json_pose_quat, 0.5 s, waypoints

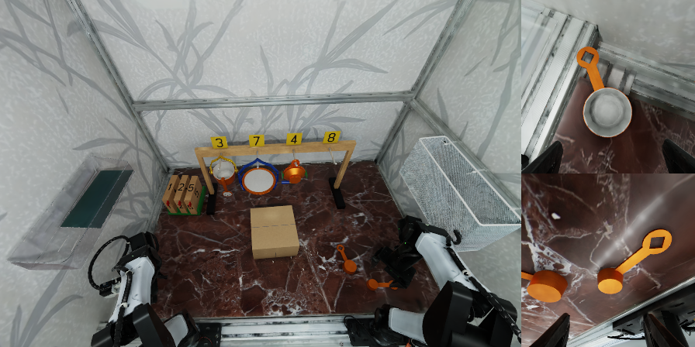R 150 -344 74, -15 20 -97, -79 -61 -1, 65. L 125 477 74, -18 48 -86, 92 38 2, 90. Camera -54 50 869, 65 1 -76, -2 -100 -3
{"right": {"position": [0.150, -0.344, 0.074], "rotation": [0.059, -0.891, 0.436, 0.112], "gripper": 0.065}, "left": {"position": [0.125, 0.477, 0.074], "rotation": [0.218, -0.533, -0.802, -0.157], "gripper": 0.090}}

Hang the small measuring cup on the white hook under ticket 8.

{"right": {"position": [0.137, -0.331, 0.019], "rotation": [0.055, -0.892, 0.431, 0.120], "gripper": 0.066}, "left": {"position": [0.123, 0.476, 0.073], "rotation": [0.223, -0.534, -0.801, -0.153], "gripper": 0.091}}
